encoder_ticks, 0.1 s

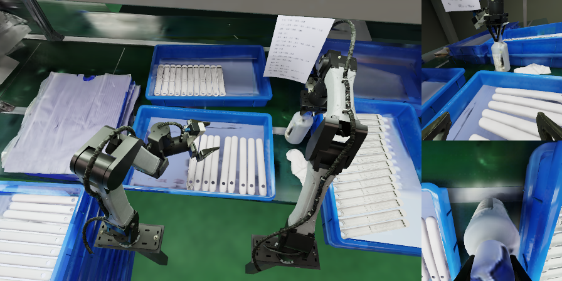R joints -10 129 131 -84 -1 -9, 454 -324 184, 12 0 -99, -1 -100 0, 37. L joints -18 101 26 68 46 16, 324 15 175, 43 -90 -8, -89 -41 -19, 93. Camera -130 -13 874, 53 3 -85, 9 -100 2
1937,3521,3533,1087,2037,1949,37,1839,3192,2342,2826,2569,2228,93

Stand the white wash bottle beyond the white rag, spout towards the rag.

1937,3519,3530,1091,2039,1949,0,1839,3192,2342,2826,2569,2228,93
